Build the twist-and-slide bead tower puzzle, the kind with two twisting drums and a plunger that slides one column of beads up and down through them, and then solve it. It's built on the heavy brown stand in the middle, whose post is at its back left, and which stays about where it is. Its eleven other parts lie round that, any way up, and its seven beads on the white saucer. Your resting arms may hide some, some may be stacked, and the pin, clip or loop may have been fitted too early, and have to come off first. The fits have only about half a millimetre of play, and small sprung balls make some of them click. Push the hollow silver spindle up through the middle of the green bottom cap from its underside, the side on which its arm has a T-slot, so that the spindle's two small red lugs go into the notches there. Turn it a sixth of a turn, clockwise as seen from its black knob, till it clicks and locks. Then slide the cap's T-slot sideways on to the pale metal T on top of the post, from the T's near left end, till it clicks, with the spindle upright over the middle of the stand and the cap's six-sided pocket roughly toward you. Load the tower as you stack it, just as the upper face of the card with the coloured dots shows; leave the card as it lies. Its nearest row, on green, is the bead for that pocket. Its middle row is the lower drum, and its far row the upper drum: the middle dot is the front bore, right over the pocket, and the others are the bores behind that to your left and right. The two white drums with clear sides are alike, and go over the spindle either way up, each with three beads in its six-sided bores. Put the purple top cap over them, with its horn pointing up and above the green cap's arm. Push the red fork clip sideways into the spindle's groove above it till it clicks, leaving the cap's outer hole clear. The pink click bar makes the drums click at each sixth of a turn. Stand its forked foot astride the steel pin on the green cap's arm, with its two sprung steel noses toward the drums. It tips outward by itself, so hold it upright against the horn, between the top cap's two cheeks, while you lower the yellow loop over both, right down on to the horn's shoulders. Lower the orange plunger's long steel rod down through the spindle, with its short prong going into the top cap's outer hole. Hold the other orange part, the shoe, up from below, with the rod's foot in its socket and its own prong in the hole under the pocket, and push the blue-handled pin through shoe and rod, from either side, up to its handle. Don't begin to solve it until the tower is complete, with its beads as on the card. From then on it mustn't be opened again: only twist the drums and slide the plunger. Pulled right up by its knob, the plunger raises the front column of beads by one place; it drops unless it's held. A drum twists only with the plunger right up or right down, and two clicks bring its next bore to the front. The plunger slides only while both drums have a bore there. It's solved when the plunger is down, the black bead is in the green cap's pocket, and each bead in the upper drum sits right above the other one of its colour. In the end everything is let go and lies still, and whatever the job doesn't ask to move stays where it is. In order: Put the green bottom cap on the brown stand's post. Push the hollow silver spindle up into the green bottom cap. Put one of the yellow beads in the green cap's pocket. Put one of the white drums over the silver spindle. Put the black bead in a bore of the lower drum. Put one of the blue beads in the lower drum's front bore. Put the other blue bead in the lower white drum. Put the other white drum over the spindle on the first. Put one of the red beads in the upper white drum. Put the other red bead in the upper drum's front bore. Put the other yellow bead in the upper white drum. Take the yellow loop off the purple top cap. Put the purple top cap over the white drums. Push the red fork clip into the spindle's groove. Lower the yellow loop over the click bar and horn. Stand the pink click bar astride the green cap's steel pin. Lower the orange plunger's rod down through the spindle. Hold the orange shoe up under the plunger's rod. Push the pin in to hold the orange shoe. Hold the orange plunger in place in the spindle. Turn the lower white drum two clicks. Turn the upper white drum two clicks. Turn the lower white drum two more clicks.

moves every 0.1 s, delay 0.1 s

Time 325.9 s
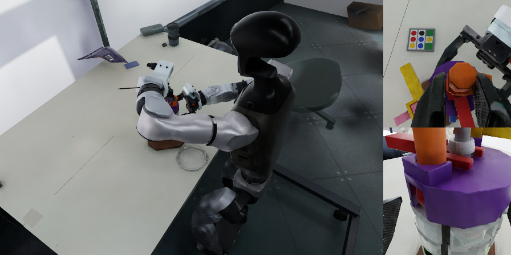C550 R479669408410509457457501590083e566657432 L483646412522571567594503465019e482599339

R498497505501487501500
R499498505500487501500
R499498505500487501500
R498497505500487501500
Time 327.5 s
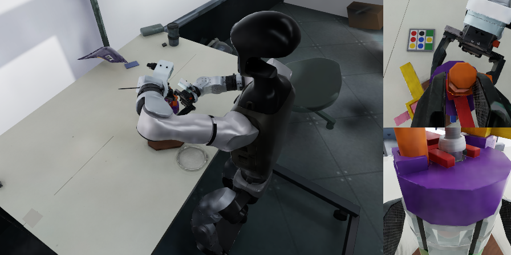C550 R479670409427510432432501573072e557654435 L483646412522571567594503465019e482599339

R500497500499508502490
R499496500500511502490
R499496500501512501490
R499497500501512501490
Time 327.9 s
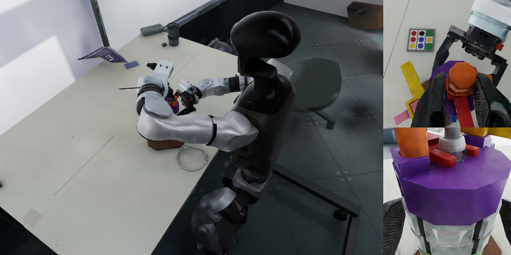C550 R479669409421509439439502579072e560655434 L483646412522571567594503465019e482599339

R500497500500512501490
R500497501500512502490
R500497501501512502490
R500497501501512501490
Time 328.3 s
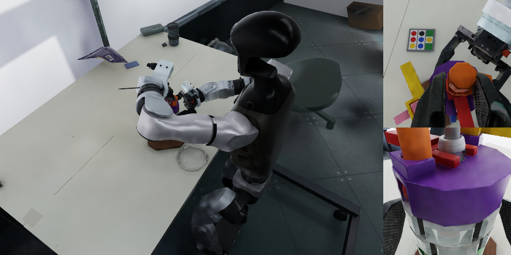C550 R479669409413509452452502588072e564656433 L483646412522571567594503465019e482599339

R500497501501513501490
R500497501501513501490e509508489
R499497501501513502490e508509488
R499497501501513501490
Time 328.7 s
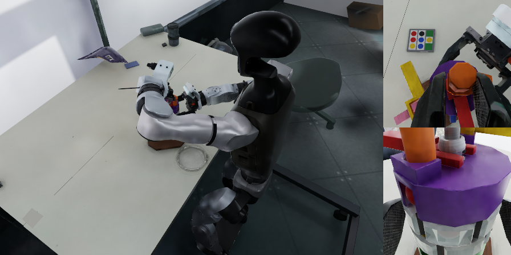C550 R479669409407510465465503594072e567658431 L483646412522571567594503465019e482599339

R500497501501513501490
R500497500501513501490
R500497500501513502490
R500497500501513502490
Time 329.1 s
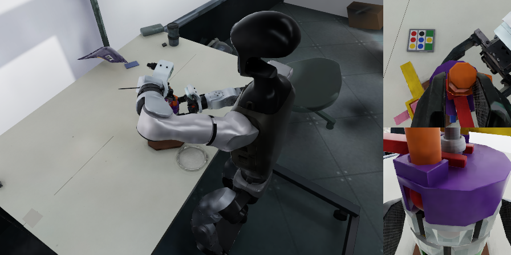C550 R479669410403510479479503598072e569660427 L483646412522571567594503465019e482599339

R500497500501513501490
R500497500501513501490
R500497500501513501490
R500497500501513501490
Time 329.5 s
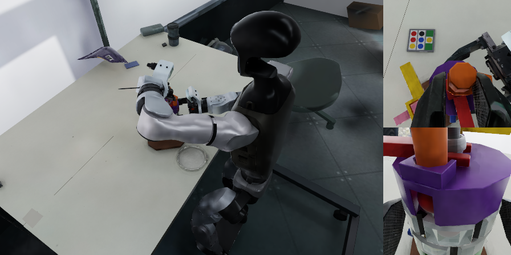C550 R479670410401510493494503600072e570662423 L483646412522571567594503465019e482599339

R501497499501513501490
R501497499500514501490
R501497499501514501490
R501497499501513501490
